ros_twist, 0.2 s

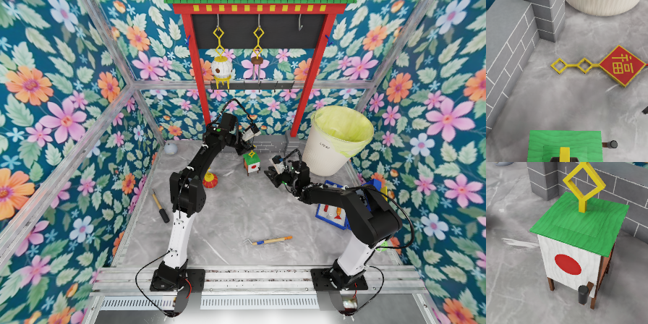R 438 -67 117, 65 67 -35, 72 -69 1, 30. L 518 13 201, 27 -73 -62, -94 -34 -1, 5. Camera -46 62 799, 62 0 -78, 0 -100 0

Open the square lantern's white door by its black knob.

right_twist: {linear: {x: 0.068, y: 0.041, z: -0.034}, angular: {x: -0.04, y: -0.02, z: -0.03}}
right_gripper: {position: 0.030}
left_twist: {linear: {x: 0.000, y: 0.000, z: 0.000}, angular: {x: 0.00, y: 0.00, z: 0.00}}
left_gripper: {position: 0.000}
